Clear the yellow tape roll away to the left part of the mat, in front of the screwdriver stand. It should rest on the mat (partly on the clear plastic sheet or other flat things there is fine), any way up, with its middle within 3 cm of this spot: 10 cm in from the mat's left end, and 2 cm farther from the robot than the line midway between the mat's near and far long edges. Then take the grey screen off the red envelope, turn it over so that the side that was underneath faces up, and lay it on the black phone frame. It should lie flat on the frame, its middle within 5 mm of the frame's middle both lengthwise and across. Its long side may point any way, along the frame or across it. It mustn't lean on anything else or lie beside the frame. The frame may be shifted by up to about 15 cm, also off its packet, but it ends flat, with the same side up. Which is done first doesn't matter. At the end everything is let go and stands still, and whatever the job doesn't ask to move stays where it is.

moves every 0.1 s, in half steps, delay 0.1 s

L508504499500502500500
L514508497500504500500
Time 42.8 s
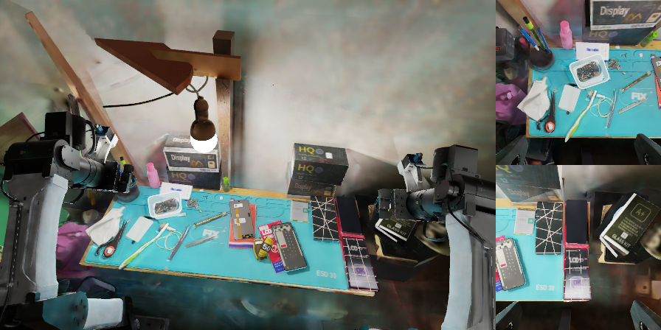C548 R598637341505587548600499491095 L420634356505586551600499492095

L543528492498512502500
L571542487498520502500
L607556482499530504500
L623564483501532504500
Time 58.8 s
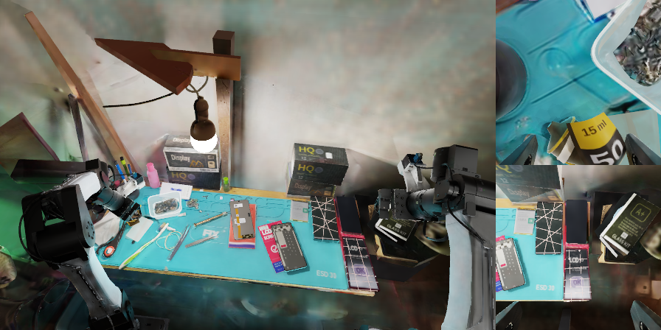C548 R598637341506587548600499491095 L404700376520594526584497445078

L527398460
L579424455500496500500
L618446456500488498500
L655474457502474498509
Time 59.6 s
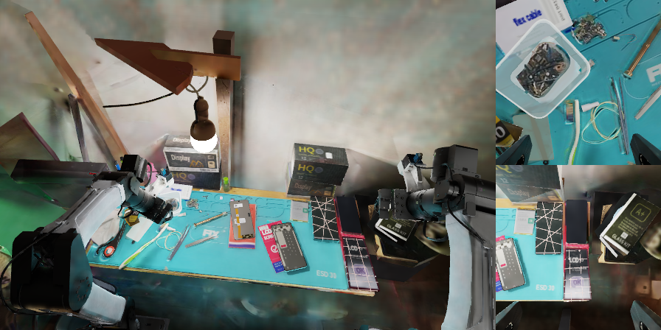C548 R598637341506587548600499491095 L444686363519594529588497453091

L635520506505424503500
L633532516499424506500
L635538524493424507500
L634536530491428508500
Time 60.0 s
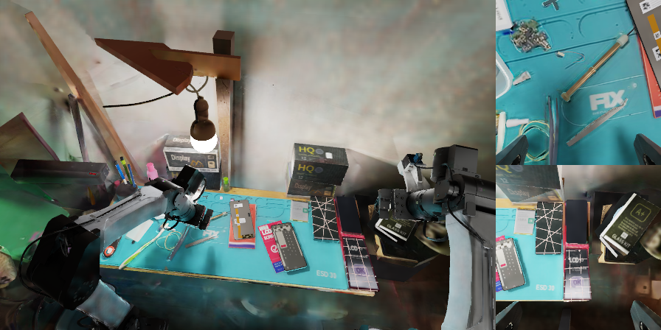C548 R598637341506587548600499491095 L471692361509596526597497476094

L627534525489432508500
L610530524485442509500
L598530523481450510500
L571524521481462510500
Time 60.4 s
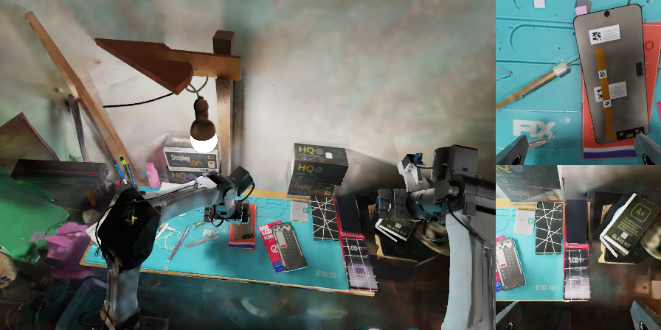C548 R598637341506587548600499491095 L496698367503598519600497501094

L555522514479470510500
L526516499483480509500
L508512490485486509500
L490510481490492510500
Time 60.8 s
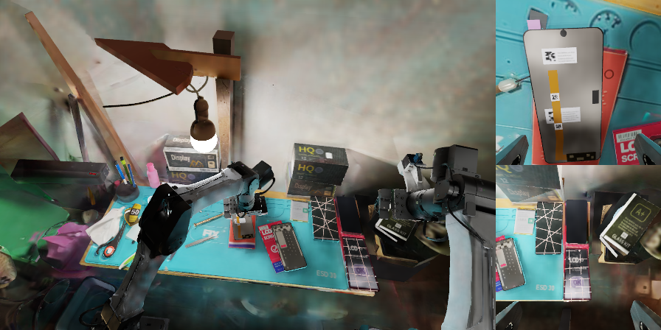C548 R598637341506587548600499491095 L506700371502599512599496512094

L487506486494496509500
L488506492498498509500
L491506494499498508500
L491506498501498508500
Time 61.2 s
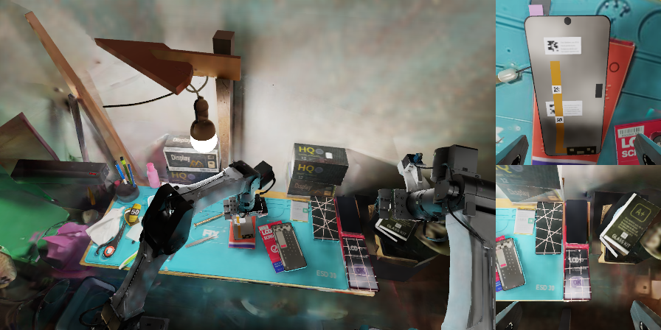C548 R598637341506587548600499491095 L505700369501600509599498514094

L491508498501498508500
L493508497501500508500
L493508497501500508500
L492508499501500508500
L494508499501500508500
L494508499501500508500
L494508499503500508500
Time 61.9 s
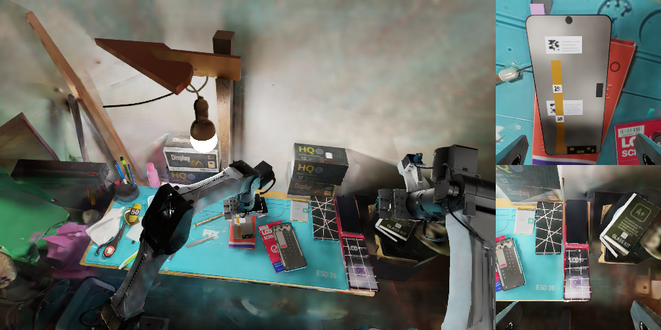C548 R598637341506587548600499491095 L505700369501600509599498514094

L491508498503500508500
L491508498501500508500
L491508498501500508500
L491508498501500508500
L491508498501500508500
L491508498503500508500
L491508498501500508500
L491508498501500508500
L491508498501500508500
L491508498501500508500
L491508498501500508500
L492508499503500508500
L492506499503500506500
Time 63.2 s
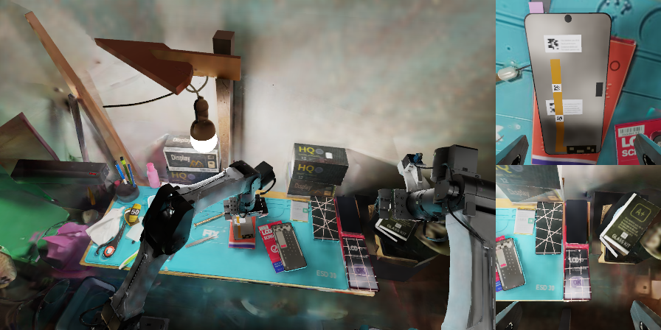C548 R598637341506587548600499491095 L505701369500600509599499514094

L492506501
L490506502
L490506502
L490508502
L488512502
L488518502
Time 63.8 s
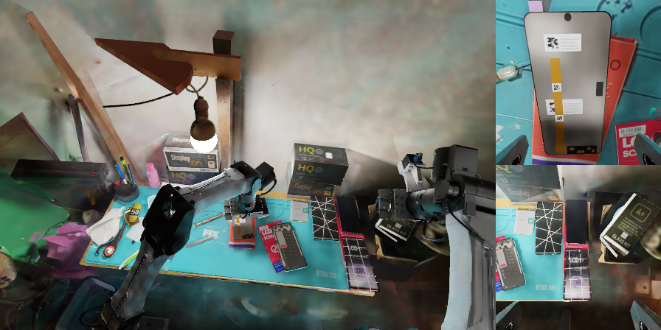C548 R598637341506587548600499491095 L505701368500600509599499514094

L486522503
L489520504
L489520506503498504500
L489518508
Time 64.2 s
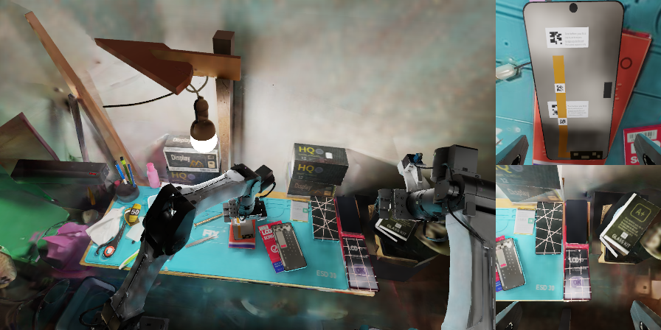C548 R598637341506587548600499491095 L504704367498600508599501514094

L490518510
L487522508
L487524508
L487524508
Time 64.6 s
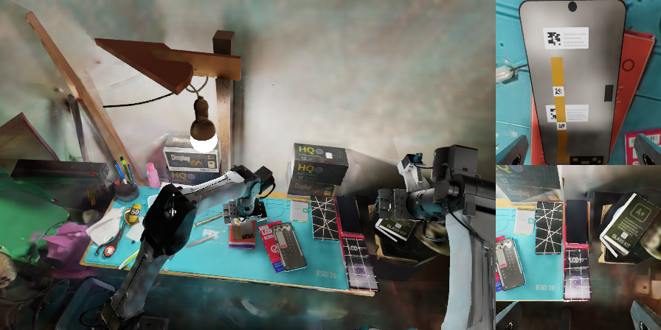C548 R598637341506587548600499491095 L504705368499600508599500514094

L489526508
L489528508
L489526508
L489526506
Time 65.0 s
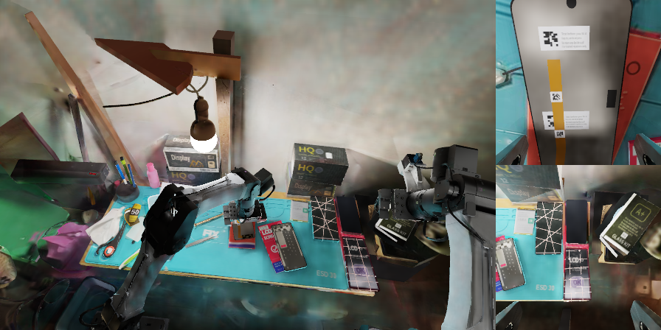C548 R598637341506587548600499491095 L504708368499600508599500514094

L489526506
L489524508
L487526508
L487530508
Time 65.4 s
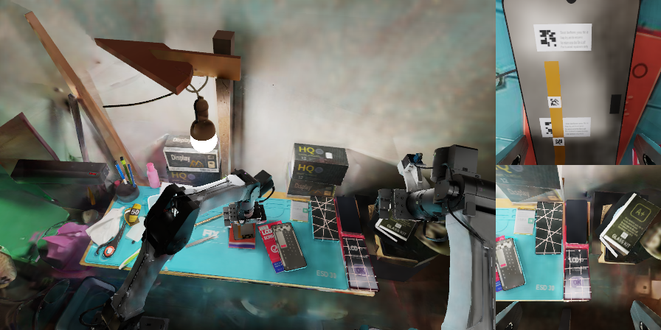C548 R598637341506587548600499491095 L504709368499600508599500514094

L489534506
L500500500500500500500
hold
L500498500
L500500502
L501500504502500500494
L501500504502500500494
L503500504502500498488
L502500502500500498488
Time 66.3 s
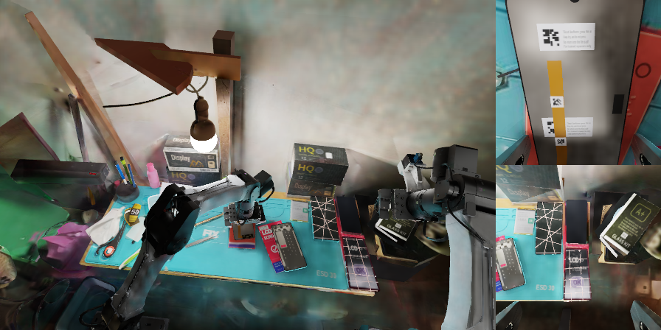C548 R598637341506587548600499491095 L504709368498600508599501514086

L502500502500500498488
L500502502500500500488
L502502502500500498488
L503500504502500498488
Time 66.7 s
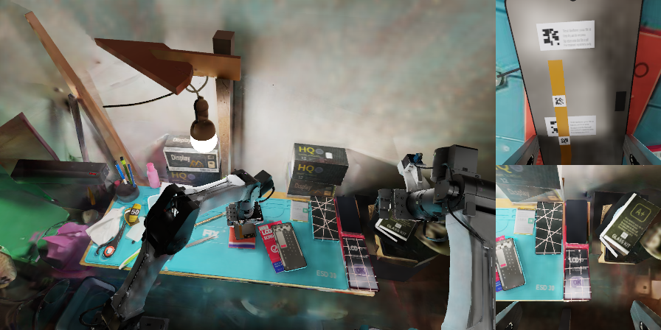C548 R598637341506587548600499491095 L504709368498600508599501514074

L503500504502500498494
L503502504502500498494
L500502502500500498494
L500502502500500500504
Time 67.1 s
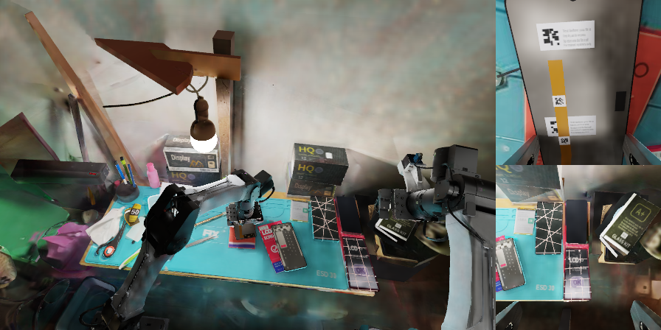C548 R598637341506587548600499491095 L504709368498600508599501514074

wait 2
L503500504
L503500504
L503500504
L503500504
L503500504
L503500504
L503500504
L503500504
L503500504
L503500504
R496502501500500502500 L500498502
R492504501499498506500 L500496502
R472514505497496517500 L500484500
R452524507495494529500 L502474498
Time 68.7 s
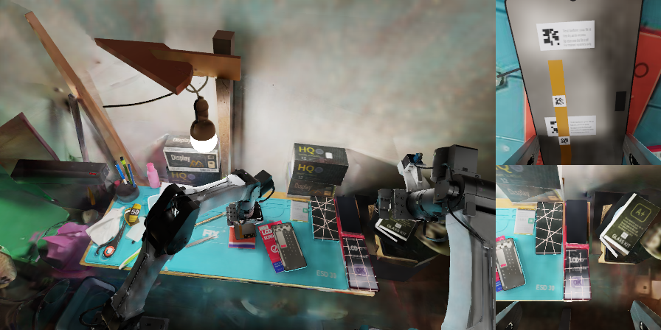C548 R597637341504587549600500491095 L504709368498600508599501514074

R427540511492490546500 L502458487501500496500
R407550513490488557500 L499444474501500494500
R393552518490486565500 L500434457501502482500
R388546521492484569500 L502418445502506467500
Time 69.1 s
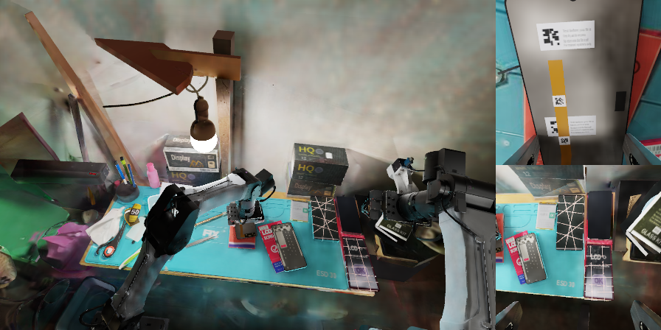C548 R587645342483589543598521494095 L505707366499600507599500513074

R386540523495484570500 L509412448504508446500
R384538523495486572500 L519414460507510430500
R384534523497486574500 L529420472507514417500
R385532525497486574500 L533424482508516409500
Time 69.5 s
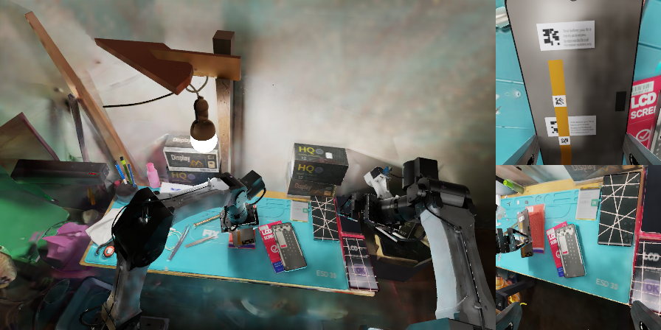C548 R571654343453581536586551498095 L503698355523597505597477511074

R385528527497486574500 L537422489511518404500
R385524527497484574500 L542418484512520402500
R387522527498484576500 L545408481514522400500
R391520526498486576500 L547400481516522397500
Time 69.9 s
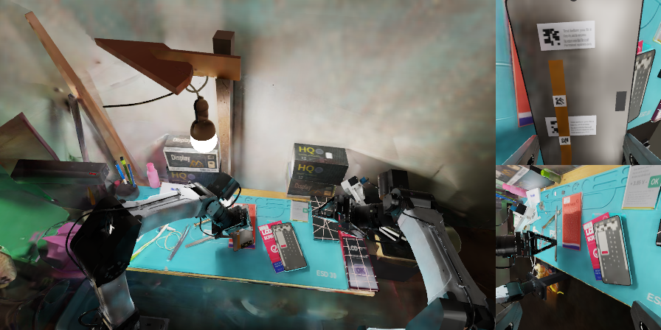C548 R555662346427563528565576498095 L504693350558581503581442510074

R391518526500486575500 L545394481518522397500
R393512528500486575500 L541388478517520395500
R396508529502486575500 L536382477519520395500
R400504533504486575500 L532376476521520394500
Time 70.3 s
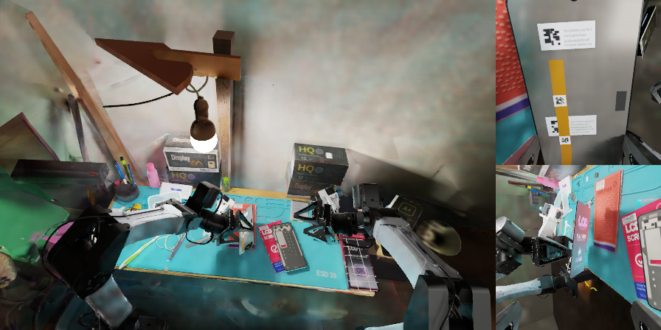C548 R539671347410537522537593494095 L508689346586551499551414508074

R412494530506486568500 L527372479525520402500
R418486527510486565500 L521376480526518410500
R430480517510486555500 L511398482523516427500
R440478505511486547500 L500414480520514443500
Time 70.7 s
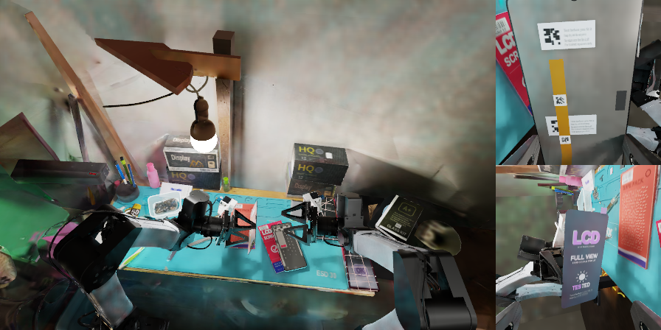C548 R530675352404517521516598492095 L512681344598519497519402505074

R454472494511486537500 L497422482521512458500
R467466488513488528500 L494428487523508469500
R481460485515490517500 L492444489521506480500
R492460489516494511500 L490462490516504487500
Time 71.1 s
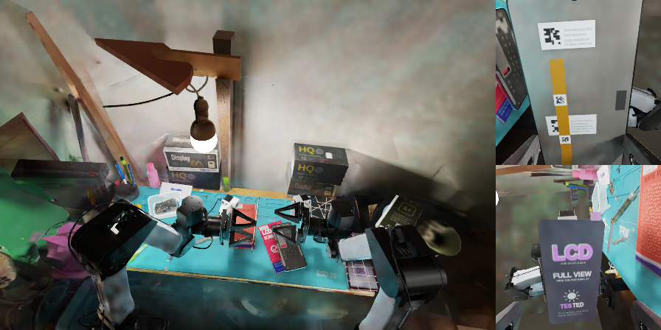C548 R525675353402504517502600491095 L513674344600505495505400502074

R494470491513494506500 L490472490512504490500
R494482491509496504500 L490474492513502492500
R494490491507496503500 L488476492513502492500
R495494493506496501500 L488478492513502492500
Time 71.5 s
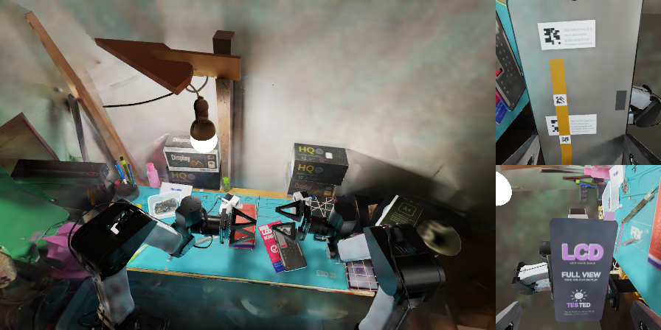C548 R525671353401501517500600495095 L513673343600504495504400501074

R494498491 L490478492513502492500
R494500491 L490478492511502492500
R495500493 L488480492511502494500
R495500493 L488482492511502494500
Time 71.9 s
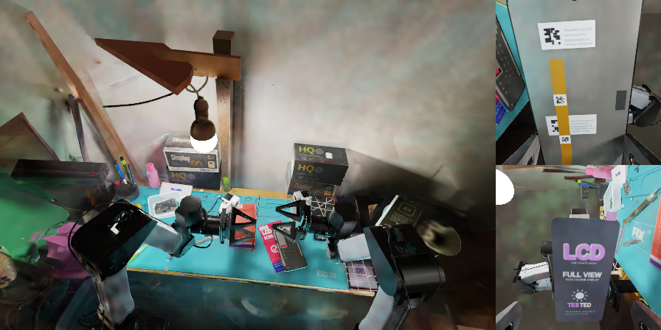C548 R525671353401501517500600496095 L513673343600503495503400501074

R495500493 L488482492511502494500
R495500493 L490482492511502494500
R495500493 L490482492511502494500
R497500492 L488482492511502494500
R497500494 L488482492511502494500
L490482492511502494500
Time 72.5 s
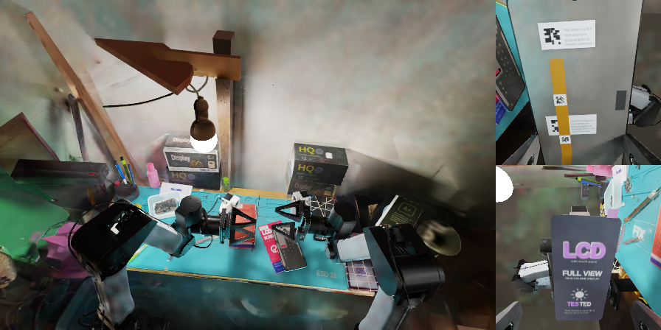C548 R525671352401501515500600496095 L513673343600503495503400501074

L490482492511502494500
L488482492511502494500
L488482492511502494500
L488482492511502494500
L488482492511502494500
L490482492511502494500
L491480494511502494500
L495480495511502494500
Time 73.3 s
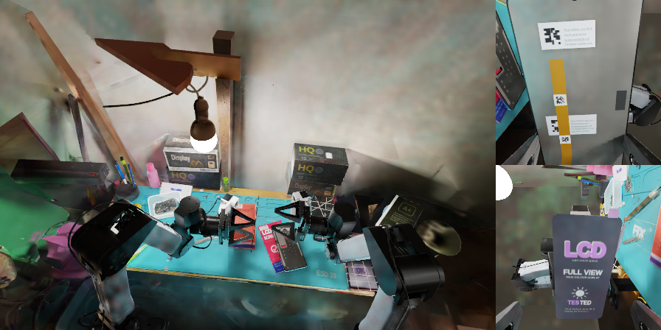C548 R524671352401501515500600497095 L512673343600503494503400501074

L495480495511502494500
L495480497509502494500
L495482497509500494500
L497484496509500496500
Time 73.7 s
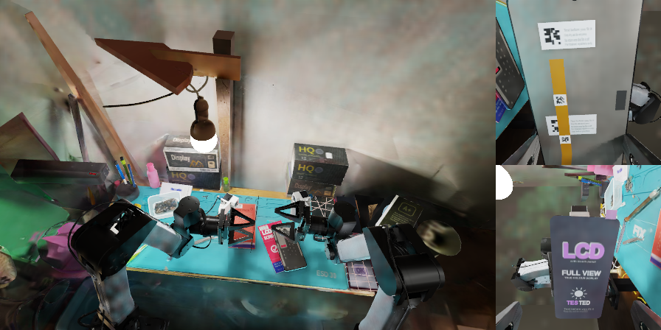C548 R524671352401501515500600497095 L512673343600502494502400500074

L497484496508500497500
L497484496508500497500
R496500503 L500494500504500499500
R491502504 L501504504498500500500
R473506509496500503500 L501504504
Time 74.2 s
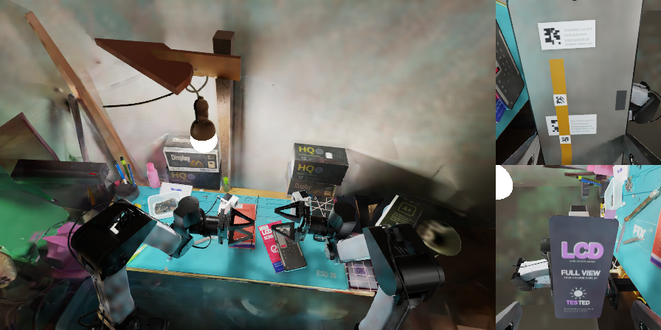C548 R524671351401501515500600497095 L512673343600502494502400500074

R461508517494502503500 L501502504
R466508523494504503500
R469500528496506503500
R475494531498508502500
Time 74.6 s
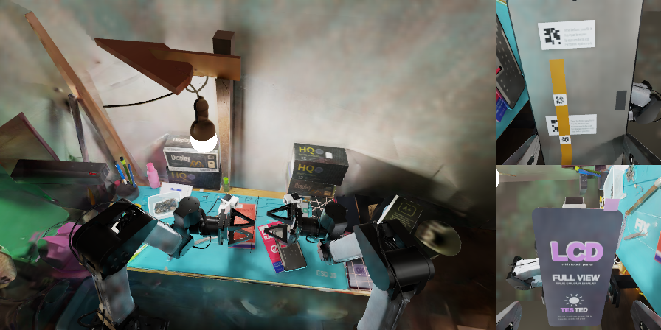C548 R518673351401500511500600495095 L512673343600503494503400500074

R473496529498508502500
R476500527496508503500
R486500525496508503500
R488498525498508500500
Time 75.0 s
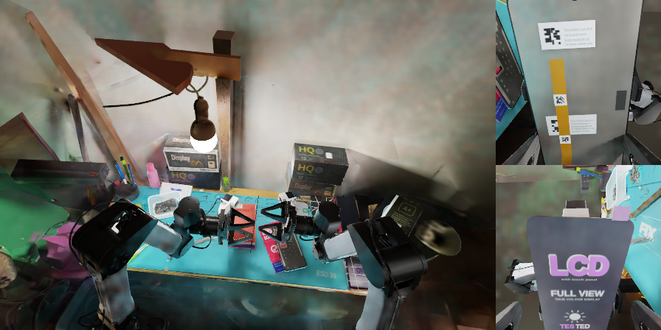C548 R514674352401500511499600494095 L512673343600503494503400501074

R488496523498508500500
R484494521498506500500
R484498521498506500500
R488500523498506500500
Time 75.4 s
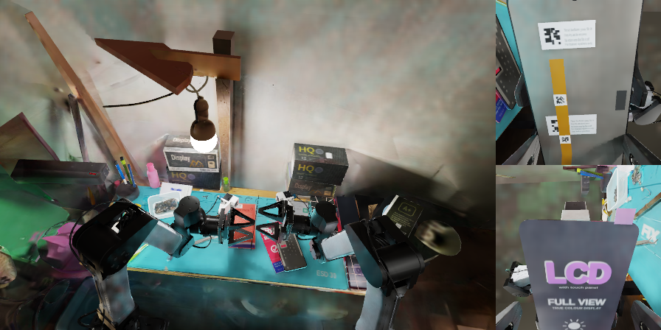C548 R512673352401499512499600495095 L512673343600503493503400501074

R490502522496506501500
R493504520496506501500
R495502519496506501500
R499500518496506501500
